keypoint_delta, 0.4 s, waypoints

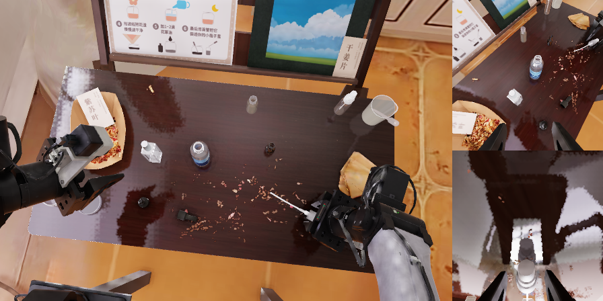R 184 743 46, -31 93 17, -48 0 -88, 42. L -192 553 117, 63 68 38, 53 -1 -85, 50. Camera 760, 0 97 25, 100 0 0

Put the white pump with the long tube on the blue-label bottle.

R500501499489502479510501517 L500500500497500504502500496
